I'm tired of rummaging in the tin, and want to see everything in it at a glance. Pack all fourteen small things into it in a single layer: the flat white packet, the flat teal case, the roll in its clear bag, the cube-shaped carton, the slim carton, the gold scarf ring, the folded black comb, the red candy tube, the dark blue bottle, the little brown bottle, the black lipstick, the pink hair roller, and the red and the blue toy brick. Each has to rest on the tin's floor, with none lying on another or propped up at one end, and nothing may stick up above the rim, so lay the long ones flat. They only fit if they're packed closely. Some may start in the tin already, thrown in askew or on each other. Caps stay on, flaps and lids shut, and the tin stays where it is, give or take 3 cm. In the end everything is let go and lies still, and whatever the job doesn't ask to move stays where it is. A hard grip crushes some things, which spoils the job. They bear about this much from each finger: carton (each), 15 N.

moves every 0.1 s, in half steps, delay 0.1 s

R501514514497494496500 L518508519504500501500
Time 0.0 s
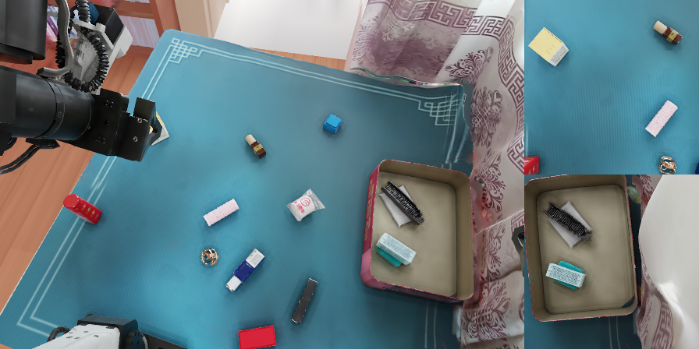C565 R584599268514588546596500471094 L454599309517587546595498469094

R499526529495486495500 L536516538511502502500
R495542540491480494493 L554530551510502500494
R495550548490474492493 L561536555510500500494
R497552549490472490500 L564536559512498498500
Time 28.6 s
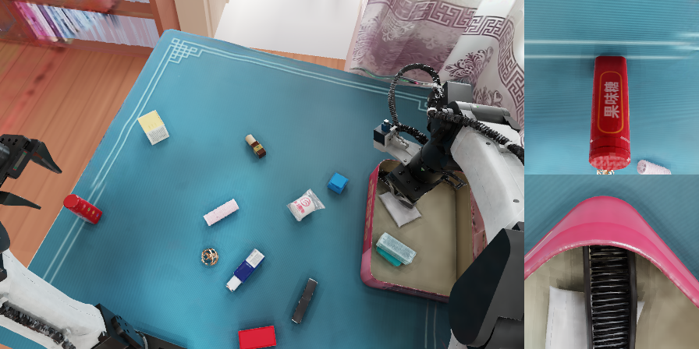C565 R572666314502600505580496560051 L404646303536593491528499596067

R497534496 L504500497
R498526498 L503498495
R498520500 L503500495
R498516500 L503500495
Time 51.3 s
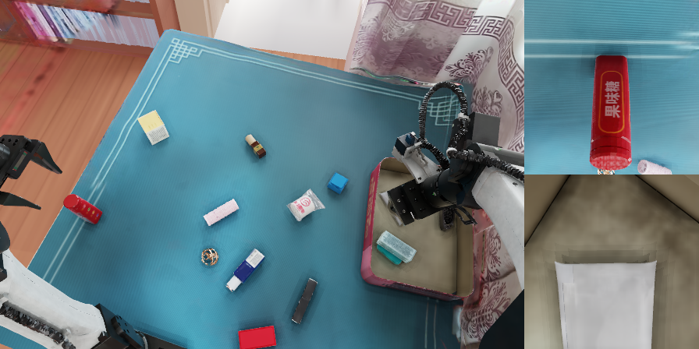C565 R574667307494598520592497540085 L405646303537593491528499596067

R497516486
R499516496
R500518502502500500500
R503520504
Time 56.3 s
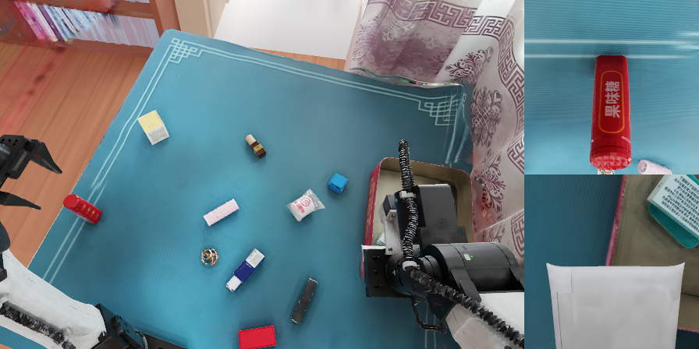C565 R549651268501599515600499497049 L405646303537593491528499596067

R480500437505542495500
R471506420505542495500
R485498442505536495500
R491504451505536495500
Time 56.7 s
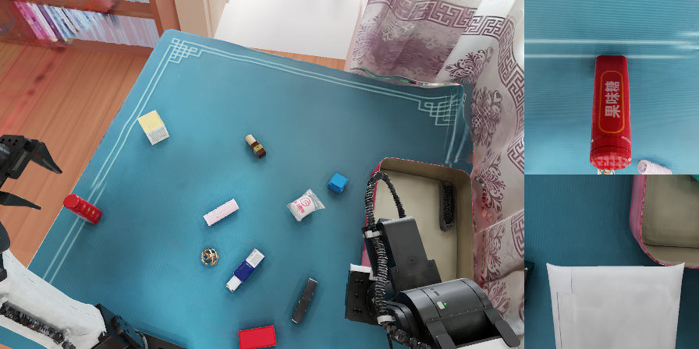C565 R542652259503599517599500485049 L405646303537593491528499596067

R492510459505534495500
R489516455505530495500
R491510465509528496500
R500502480511526496500
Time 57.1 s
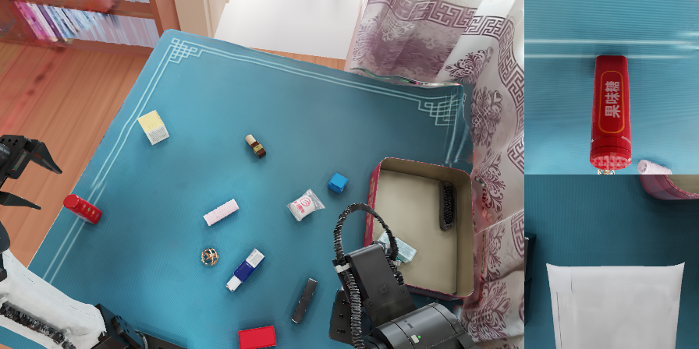C565 R538656252505599515597499474049 L405646303537593491528499596067

R506502487509522496500
R509504492509518496500
R509506494509514496500
R507506497509510496500
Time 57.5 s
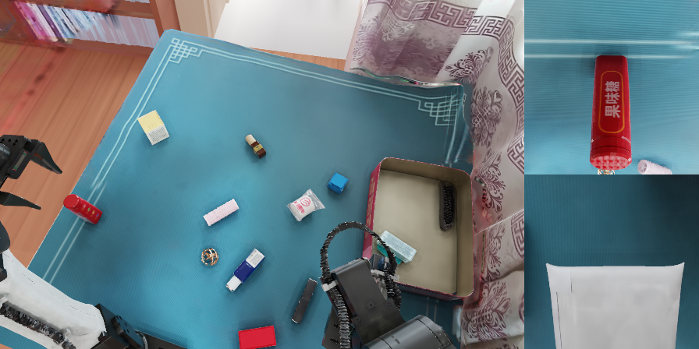C565 R536658248506599513594499467049 L405646303537593491528499596067

R506504499509508496500
R506502501511508496500
R506500501511508496500
R507496505511508496500
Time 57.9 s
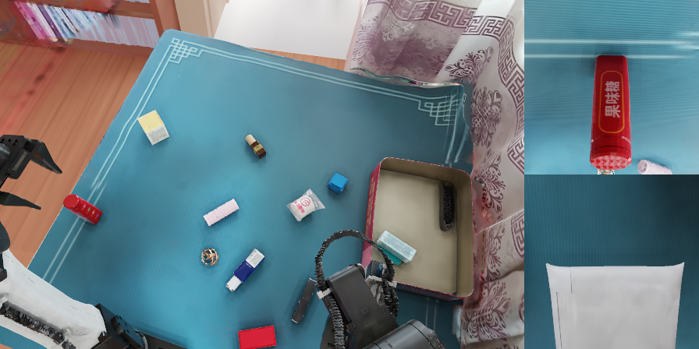C565 R536661246506599512594498466049 L405646303537593491528499596067

R510492508512506498500
R510490508512506498500
R512490508511504496500
R509490506509504496500
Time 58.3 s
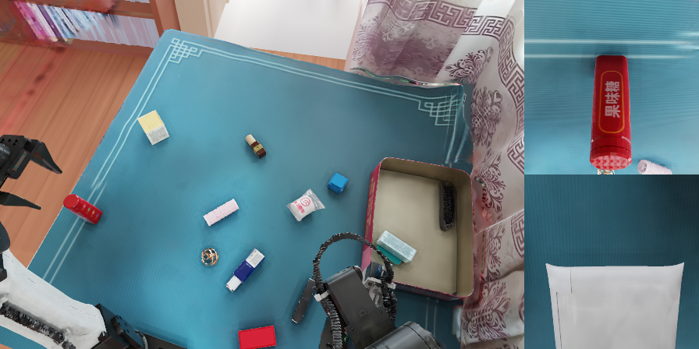C565 R536661246506599513594499465049 L405646303537593491528499596067

R509492506509504496500
R507496503506504497500
R504498501
hold
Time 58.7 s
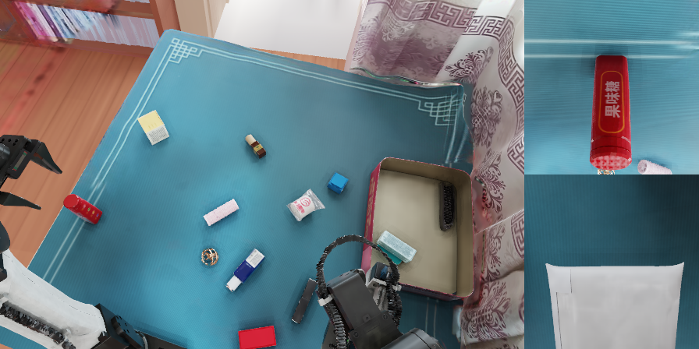C565 R537660247508598517593499463049 L405646303537593491528499596067

hold
hold
hold
R492520510503498504500
R487538519507498507500
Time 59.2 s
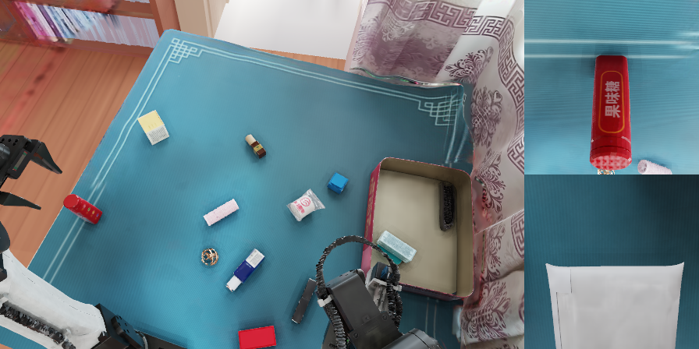C565 R537660247508598517593499462049 L405646303537593491528499596067

R487536519507498505500
R487538515505498505500
R487534515505498503500
R490538510
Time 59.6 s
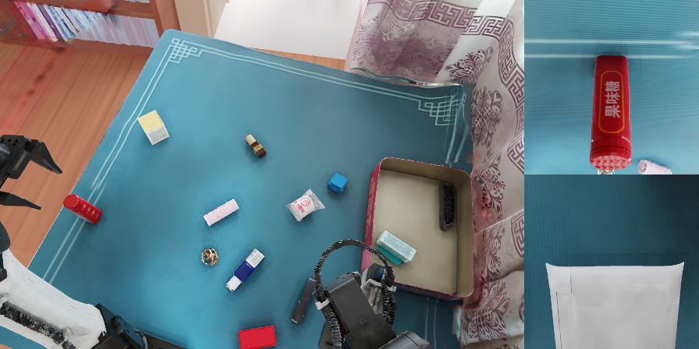C565 R536666248507598520593501463049 L405646303537593491528499596067

R493532507
R495524505500500502500
R498520502498500502500
R500520498496500501500
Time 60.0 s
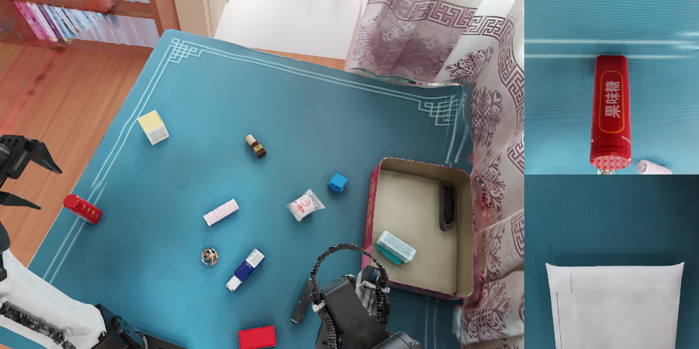C565 R536670248507598521593502463049 L405646303537593491528499596067

R501522494494500499500
R503522493494500499500
R503520493494500499500
R501516496
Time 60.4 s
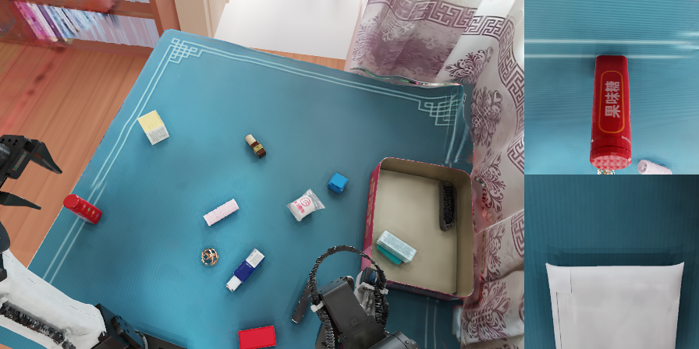C565 R536673248507598519593500463049 L405646303537593491528499596067

R500510498
R500508498
R500508498
R499508496
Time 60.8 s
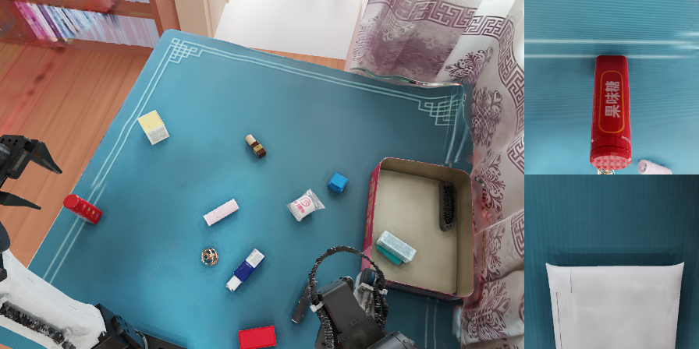C565 R536673248507598519593500463049 L405646303537593491528499596067

R501508496
R501506496
R500504498
hold
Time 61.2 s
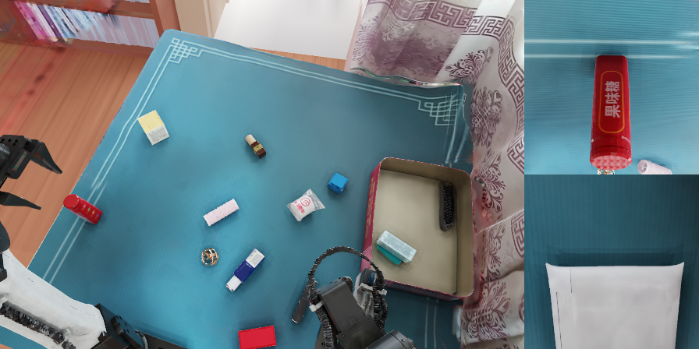C565 R536674247508598518593499463049 L405646303537593491528499596067

hold
hold
R498500498498500502521
R498500498498500502521
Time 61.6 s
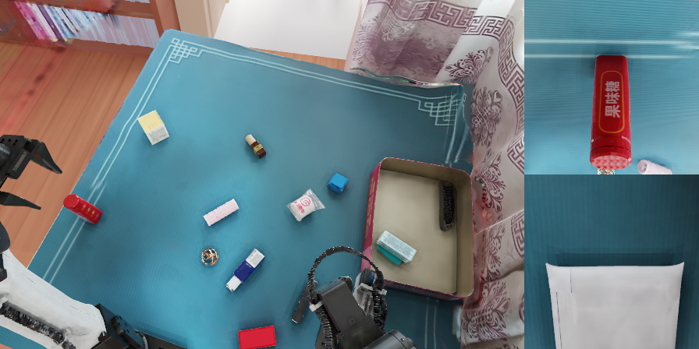C565 R536674247508598518593499463053 L405646303537593491528499596067

R498500498498500500512
hold
hold
hold
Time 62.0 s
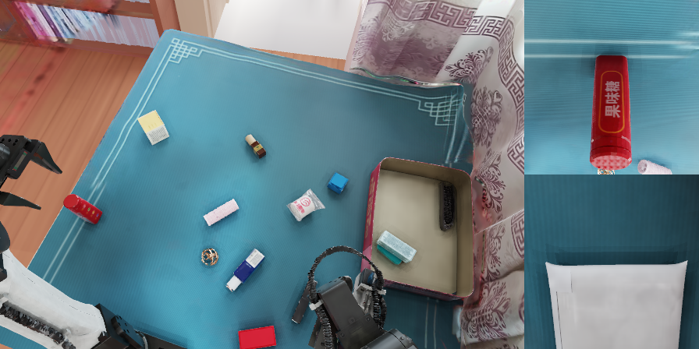C565 R536675247507598517593499463069 L405646303537593491528499596067

R497478505502500502500
R496458509505500503500
R490432512505500503500
R488410512
R471406510494506501500
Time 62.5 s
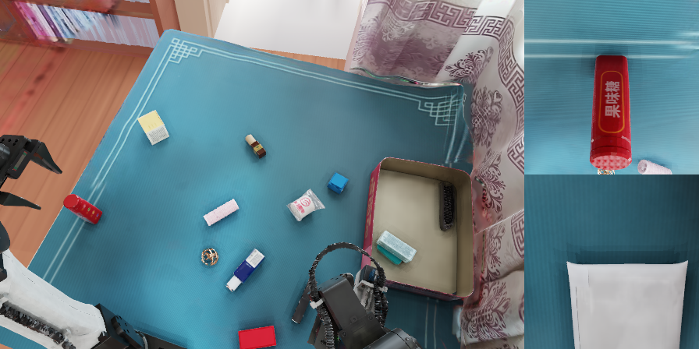C565 R535669249506598520593502463069 L405646303537593491528499596067

R458410502482514499500
R442434505478518500500
R439456510478522502500
R441470513480524502500
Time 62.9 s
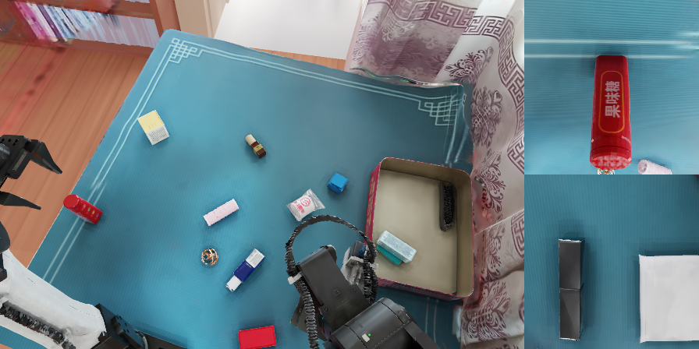C565 R526656255504599517592503460069 L405646303537593491528499596067

R436474518482526503500
R430474526485526505500
R433476523487524505500
R433480523484524503500
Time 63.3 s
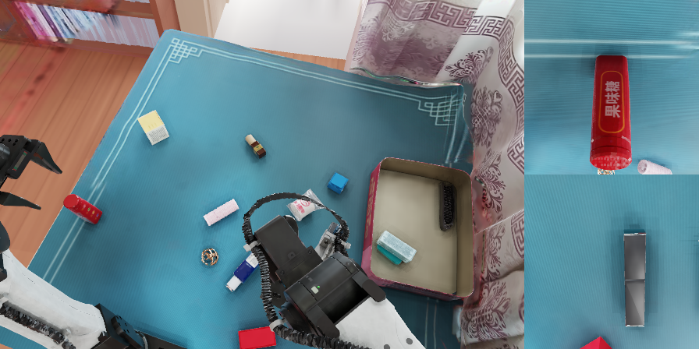C565 R514653261502599510587503451069 L405646303537593491528499596067

R433482523484524501500
R433484523484524501500
R442490517486522501500
R455492511488520500500
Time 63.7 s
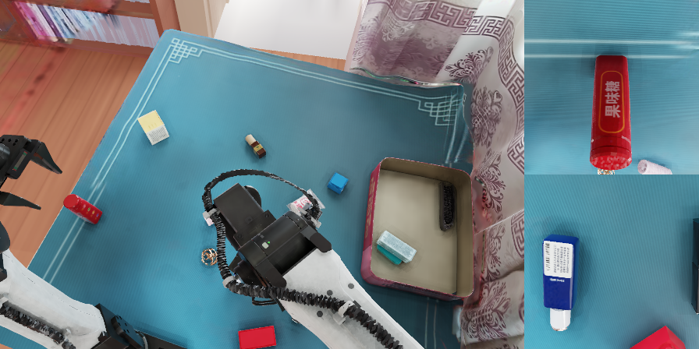C565 R502652269499600506582504443069 L405646303537593491528499596067

R466496504487516498500
R472496501489514498500
R475496499489512498500
R484496493491508496500
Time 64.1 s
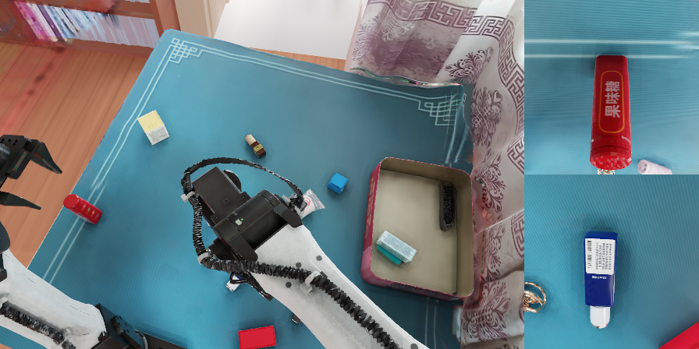C565 R496652273497600504578504438069 L405646303537593491528499596067

R490500492491506496490
R492504491493506495490
R491506494493506495495
R489506494493506495500
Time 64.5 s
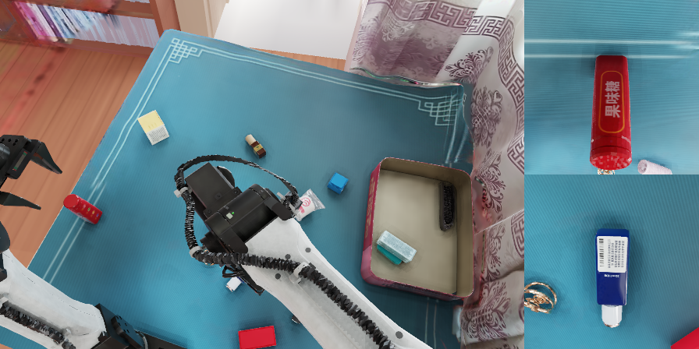C565 R494652274497600502577504436059 L405646303537593491528499596067

R487506496493506497500
R489504496495504497500
R493500493495504497500
R493498493
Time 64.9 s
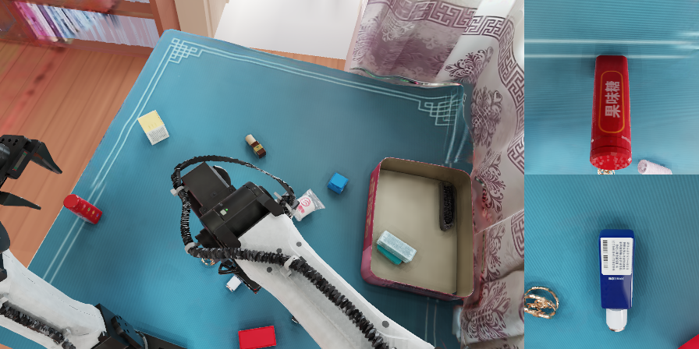C565 R492654274498600501576502435059 L405646303537593491528499596067

R493496493
R495496493
R495498493
R499498492
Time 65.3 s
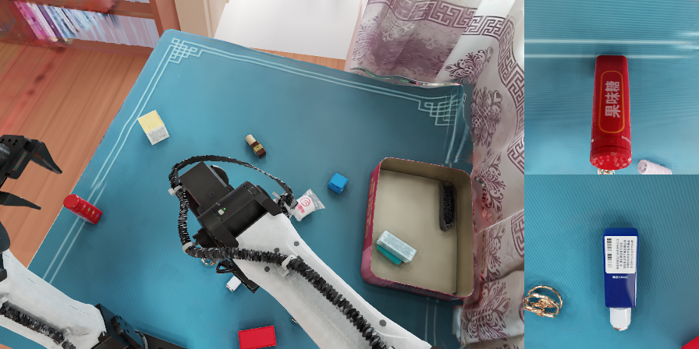C565 R491654275498600502575503434059 L405646303537593491528499596067

R502500491
R505500493
R503500495
hold
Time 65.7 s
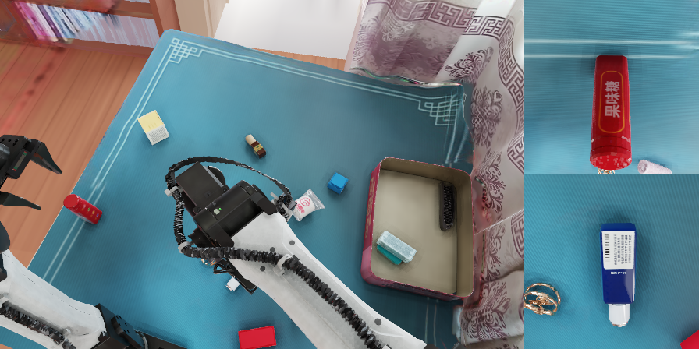C565 R491654274499600500575501433059 L405646303537593491528499596067

hold
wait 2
R495516507503498504500
R490534512505498505500
R490558512505498505500
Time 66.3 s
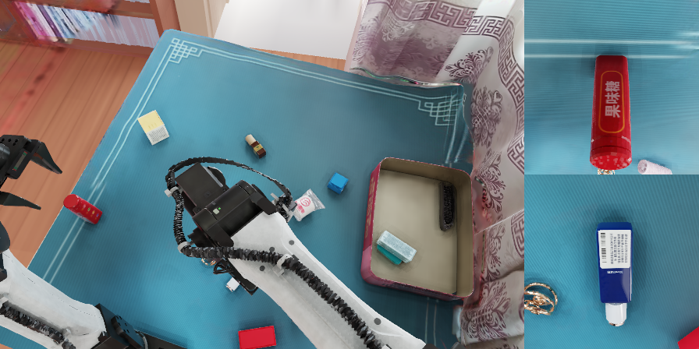C565 R491654274499600500575501433059 L405646303537593491528499596067

R492576512
R492570510
R490558512505498505500
R490548512505498505500
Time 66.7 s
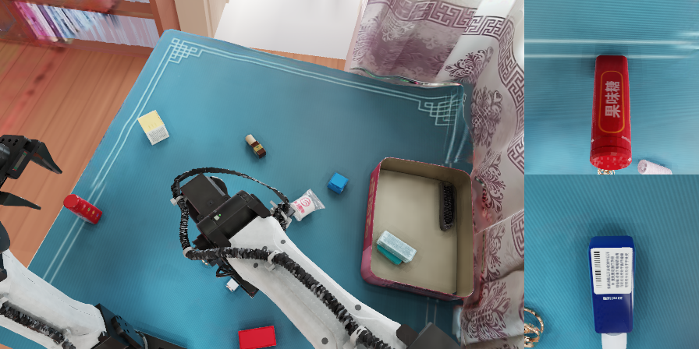C565 R492663273500600498575499433059 L405646303537593491528499596067

R494544509505498503500
R497542507
R499536504
R500530502
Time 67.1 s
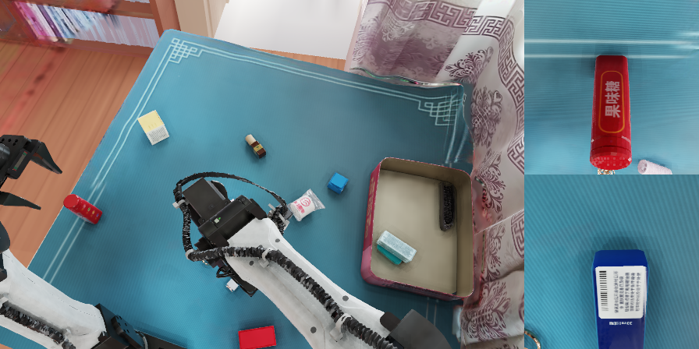C565 R491667274500600499575499433059 L405646303537593491528499596067

R502530502502498502500
R504530499
R504532499500498500500
R504530497
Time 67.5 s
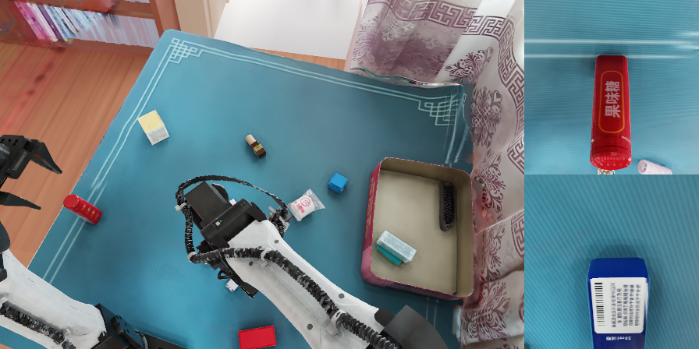C565 R491670273500600499575499433059 L405646303537593491528499596067

R504524499
R502518500
R502516502
R502516502
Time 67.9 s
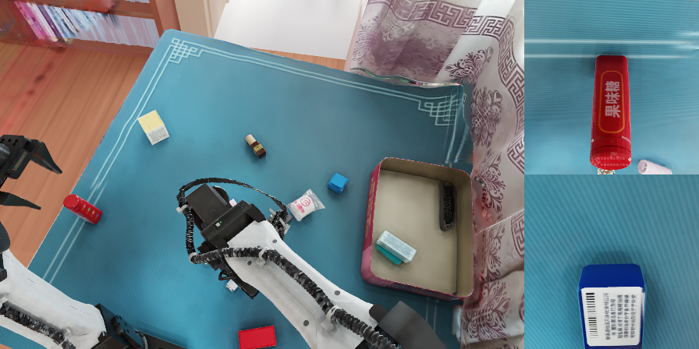C565 R492671273501600498575498433059 L405646303537593491528499596067

R502516502
R502512502
R499504504
R499502504
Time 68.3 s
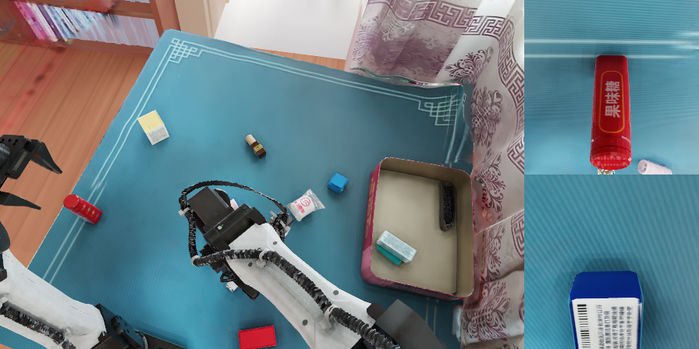C565 R492673273500600498575499433059 L405646303537593491528499596067

hold
hold
hold
hold
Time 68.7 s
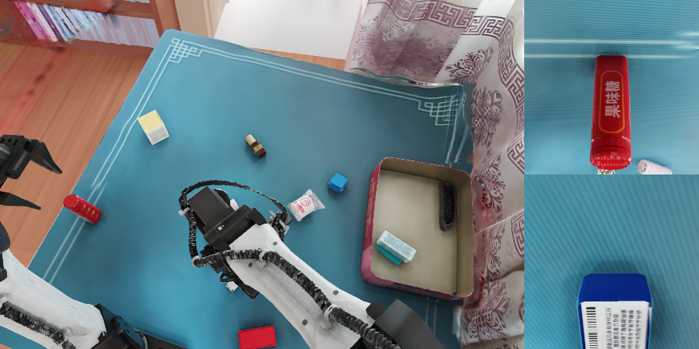C565 R491673273499600499575500434059 L405646303537593491528499596067

hold
R502498498500500500461
R502498498500500500461
R500498500500500500481
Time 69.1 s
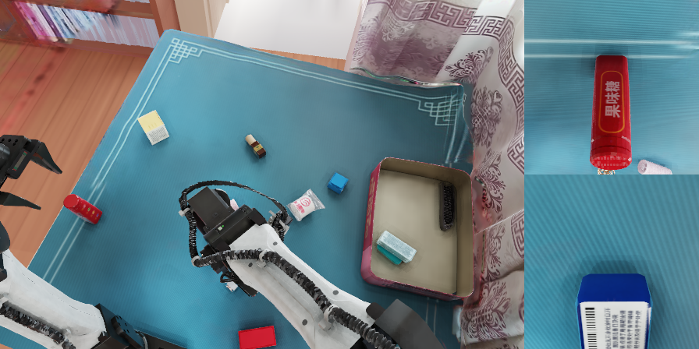C565 R492674273500600499575499434033 L405646303537593491528499596067

R500498500500500500494
R500498500500500500494
R500498500500500500494
R498476502500500500504
R498456502
R505426507
R512398510502498502500
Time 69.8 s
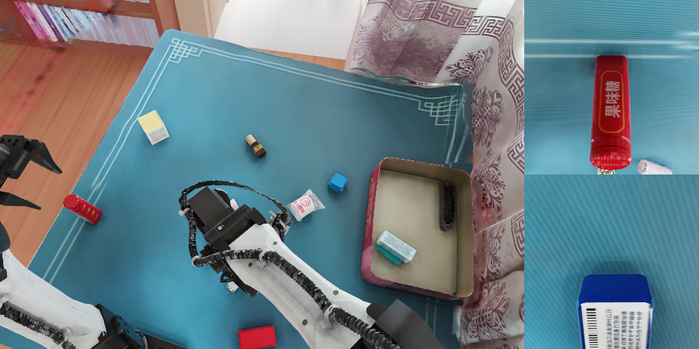C565 R492673273500600498575499434026 L405646303537593491528499596067

R539398513500492502500
R568404516500490500500
R587416516497488496500
R567436510497490496500
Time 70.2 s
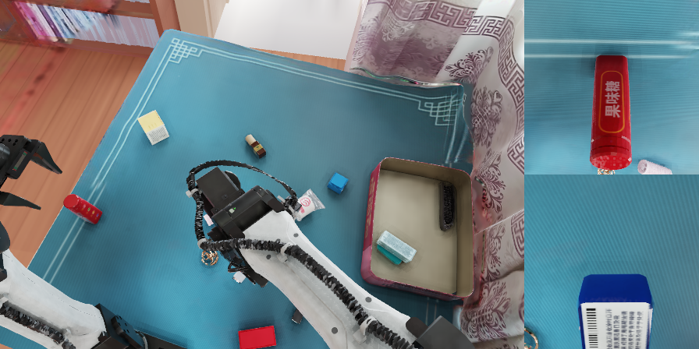C565 R497662276500600498577499436026 L405646303537593491528499596067

R562444515500486498500
R566448524502482500500
R576446534504482501500
R561448529507486503500
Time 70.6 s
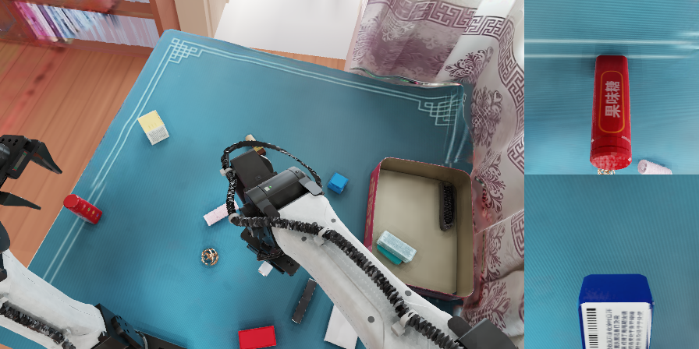C565 R508659279501600495580496440026 L405646303537593491528499596067

R558450528507484503500
R564452528507482503500
R573452533506480501500
R560454527506486501500
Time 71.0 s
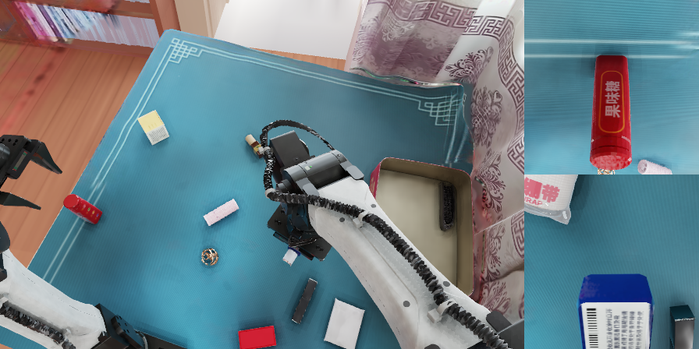C565 R518657284501600495583497445026 L405646303537593491528499596067

R560454527506484501500
R566456528506480501500
R577458532506480501500
R564462526504486499500
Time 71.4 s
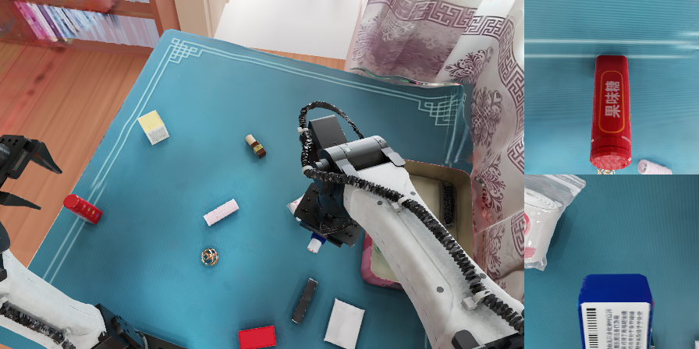C565 R529655289500600496587498450026 L405646303537593491528499596067

R562466525504484499500
R564470525502480498500
R577474530500478498500
R563482523498486498500
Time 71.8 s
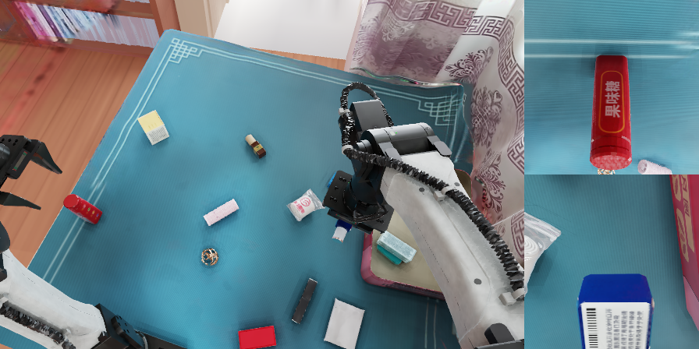C565 R541651294499600499590500457026 L405646303537593491528499596067

R565488522496484499500
R565488520495482497500
R575484529498480498500
R561484521498486498500
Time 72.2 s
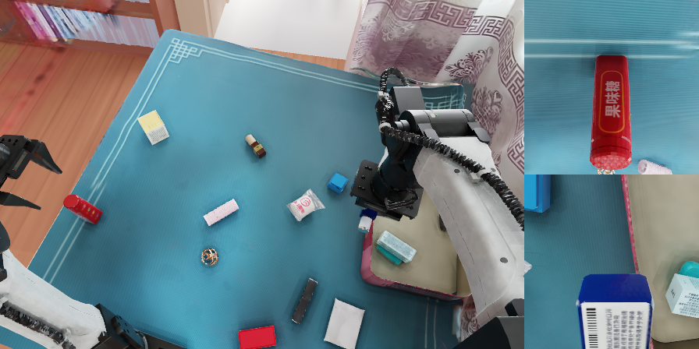C565 R550651298499600499592500461026 L405646303537593491528499596067

R565486520496484499500
R565488522496482499500
R577488528498480498500
R560490517496486499500
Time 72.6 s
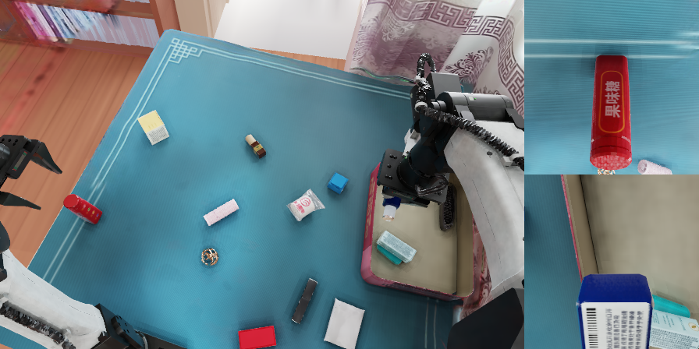C565 R560650303499600499595500467026 L405646303537593491528499596067

R556492516498486498500
R548494515498486498500
R546496520498486498500
R544498518498490498500
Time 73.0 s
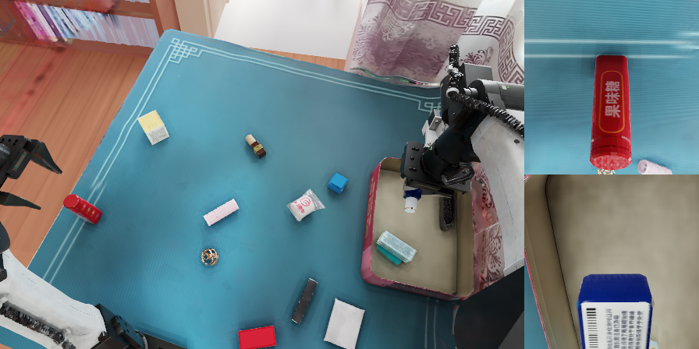C565 R569649307500600500596500473026 L405646303537593491528499596067

R541498511498492498500
R527496503498494498500
R521496502498494498500
R517498505
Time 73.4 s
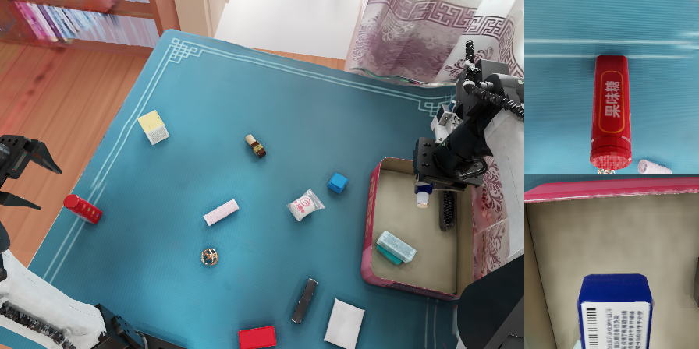C565 R574650309500600500597500477026 L405646303537593491528499596067

R520502506
R523506506
R524506508500498498500
R524504508
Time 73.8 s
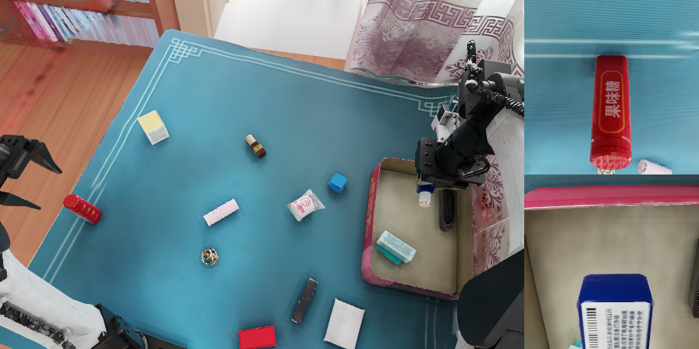C565 R576651310499600499598500478026 L405646303537593491528499596067

R518500509
R516498509
R512496510
R512494510
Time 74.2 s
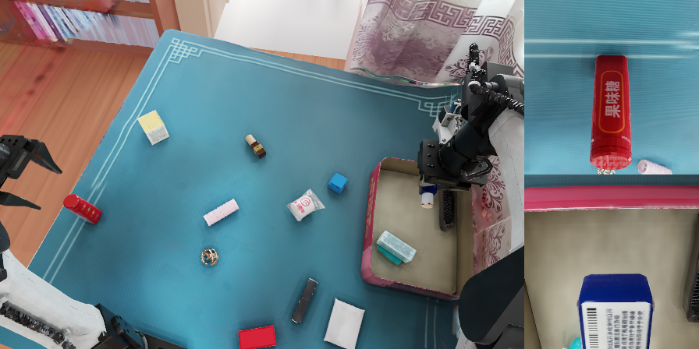C565 R577652310499600499598500479026 L405646303537593491528499596067

R512494510
R512494510
R509496504
R506498499
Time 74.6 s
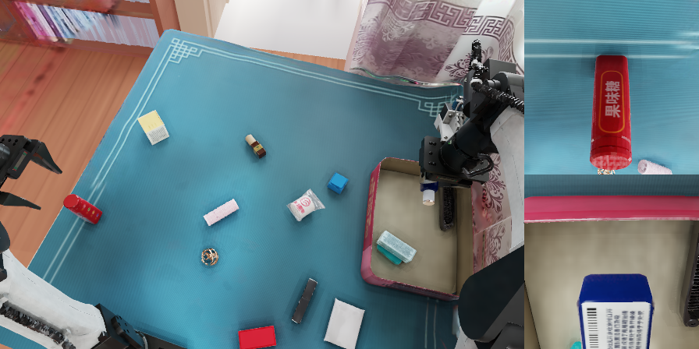C565 R578652311500600500598500479026 L405646303537593491528499596067

R504500497
R504500497
hold
R501500496
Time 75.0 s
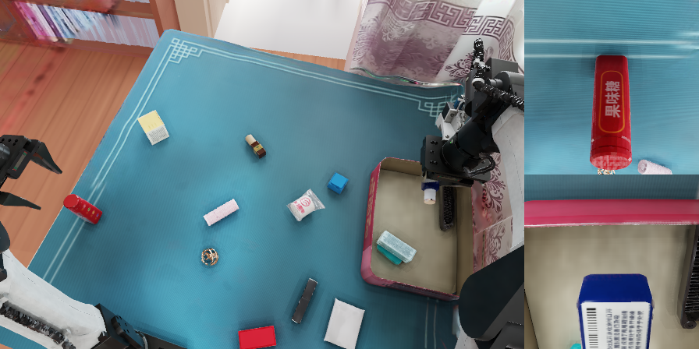C565 R578652312500600501598500479026 L405646303537593491528499596067

R501500496
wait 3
R503516506502500500500
R509532513504500499500
R509550515
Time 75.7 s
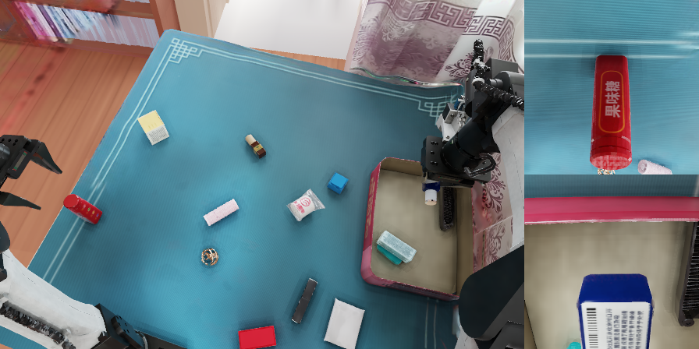C565 R579652311500600500598500479026 L405646303537593491528499596067

R507566515
R505574517
R504570522
R504552524508500499500
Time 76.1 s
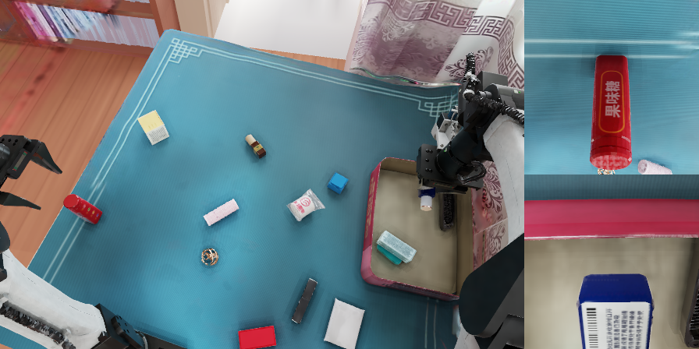C565 R579660311500600498598500479026 L405646303537593491528499596067

R504544520506500499500
R503540514
R500540510502500500500
R499534506
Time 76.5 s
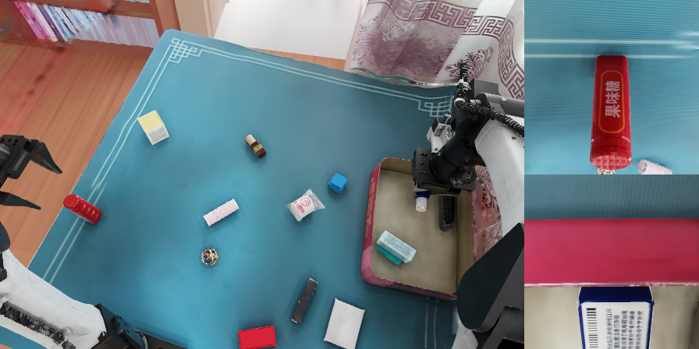C565 R580665312500600498598500479026 L405646303537593491528499596067

R501526508
R500518508
R500516508
R499514506
